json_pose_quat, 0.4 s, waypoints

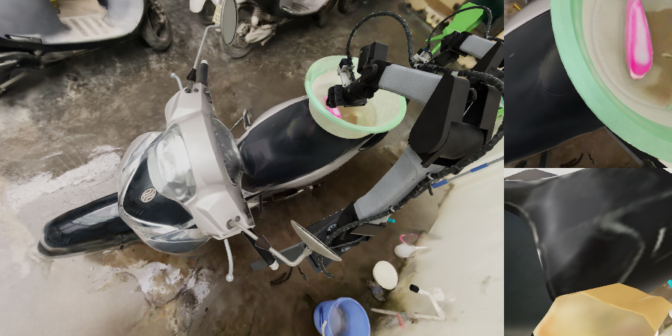R 369 -620 981, 20 -5 -98, -49 -87 -5, 53. L 358 -37 1069, 32 -33 -89, -40 -90 19, 68. Camera 96 627 1621, 27 -41 -87, -50 -83 23
{"right": {"position": [0.369, -0.620, 0.981], "rotation": [0.000, -0.961, 0.256, -0.103], "gripper": 0.053}, "left": {"position": [0.358, -0.037, 1.069], "rotation": [0.135, 0.955, -0.180, 0.194], "gripper": 0.068}}

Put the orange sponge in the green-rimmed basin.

{"right": {"position": [0.424, -0.473, 1.066], "rotation": [-0.016, -0.975, 0.206, -0.076], "gripper": 0.050}, "left": {"position": [0.358, -0.037, 1.070], "gripper": 0.069}}
